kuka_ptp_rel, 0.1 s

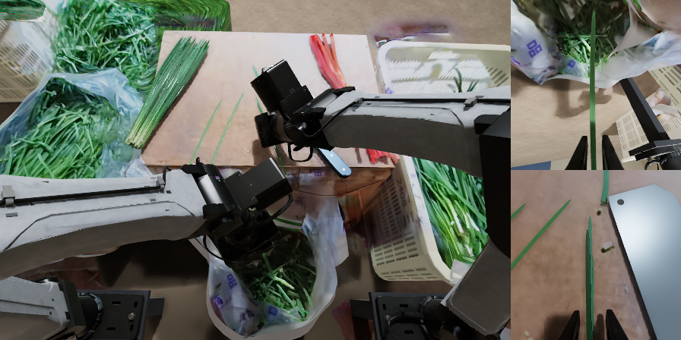R joints 41 115 72 -15 12 20, 385 -28 35, 52 17 -83, 29 -96 -1, 26. L joints -60 101 54 -32 23 -91, 109 -4 18, -24 -35 -91, 50 -84 19, 15. Camera 40 11 561, 41 0 -91, 1 -100 0

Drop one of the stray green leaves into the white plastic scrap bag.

R: PTP_REL {A1 0.10, A2 0.51, A3 0.10, A4 0.21, A5 0.02, A6 0.02}
R: GRIP(25.9)
L: GRIP(28.5)
